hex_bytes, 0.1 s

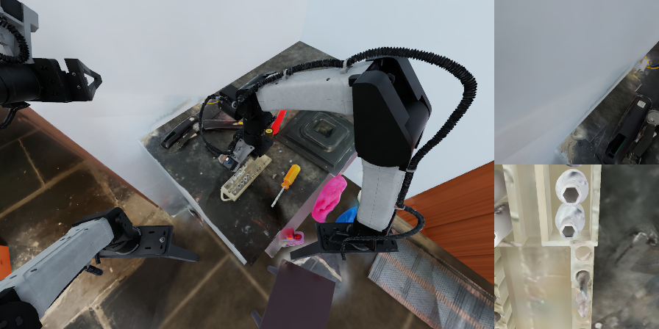R 22 515 329, 0 100 0, -77 0 64, 22. L -352 246 339, 0 54 84, 100 1 -1, 94. Camera 565, 1 87 50, 100 -1 0

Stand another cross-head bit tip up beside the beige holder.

8027F97FD800800800C41800800800800800800000
